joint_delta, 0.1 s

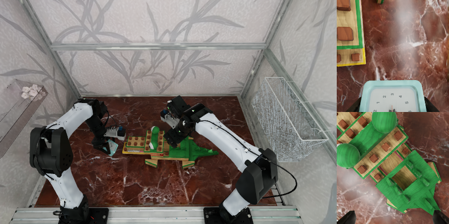R joints 36 92 87 -66 -2 -8, 283 -89 212, 25 23 -94, 70 -71 1, 84. L joints -5 108 86 -86 19 89, 274 223 128, -31 -30 -90, -95 8 30, 60. Camera -130 -57 876, 64 0 -77, 0 -100 -1

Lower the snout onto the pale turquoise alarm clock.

R554643677459454393499 L579514496490639581459
